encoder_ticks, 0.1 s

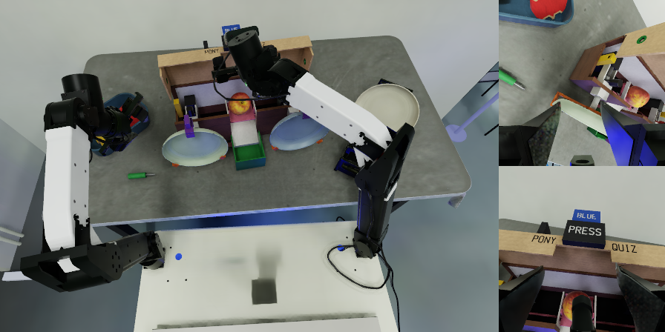R joints 48 109 114 -35 30 15, 435 32 318, 86 21 -46, 25 -97 1, 82. L joints 9 68 77 -66 16 -41, 287 297 243, 53 -18 -83, 56 -66 51, 48. Camera -150 31 819, 47 -1 -88, -5 -100 -1
2592,3284,3342,1652,2384,2217,82,2149,2822,2928,1295,2226,1584,48

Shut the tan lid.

2602,3317,3399,1636,2442,2243,84,2203,2838,2908,1297,2295,1773,48
